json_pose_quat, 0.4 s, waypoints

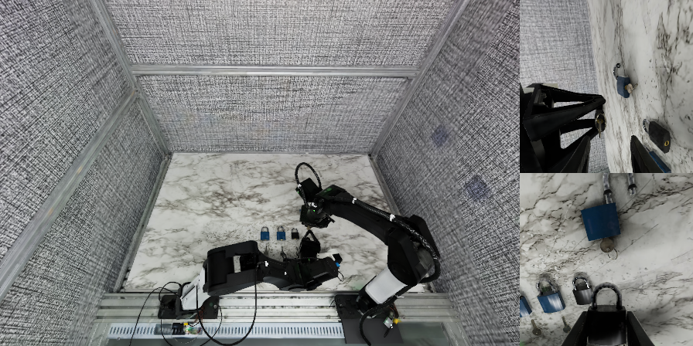R 278 -136 91, 16 2 -99, -21 -98 -6, 32. L 221 -126 90, 93 -21 -30, -28 10 -95, 37. Camera -119 68 887, 64 -1 -77, 0 -100 1
{"right": {"position": [0.278, -0.136, 0.091], "rotation": [0.020, -0.991, 0.108, -0.079], "gripper": 0.032}, "left": {"position": [0.221, -0.126, 0.090], "rotation": [0.378, -0.489, 0.639, -0.457], "gripper": 0.037}}

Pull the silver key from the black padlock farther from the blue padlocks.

{"right": {"position": [0.280, -0.144, 0.083], "rotation": [-0.006, -0.991, 0.111, -0.078], "gripper": 0.000}, "left": {"position": [0.227, -0.131, 0.091], "rotation": [0.387, -0.492, 0.626, -0.465], "gripper": 0.038}}
